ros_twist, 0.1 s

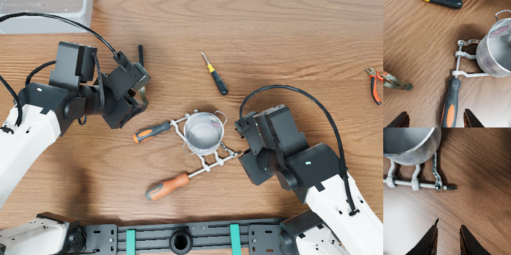R 179 -159 104, 33 21 -92, 53 -85 0, 20. L 292 98 154, 33 -53 -78, -79 -61 7, 42. Camera -19 -32 841, 34 1 -94, -1 -100 -2

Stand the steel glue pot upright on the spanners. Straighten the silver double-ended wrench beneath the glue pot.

right_twist: {linear: {x: 0.000, y: 0.000, z: 0.000}, angular: {x: 0.00, y: 0.00, z: 0.00}}
right_gripper: {position: 0.021}
left_twist: {linear: {x: 0.000, y: 0.000, z: 0.000}, angular: {x: -0.02, y: 0.02, z: 0.03}}
left_gripper: {position: 0.042}
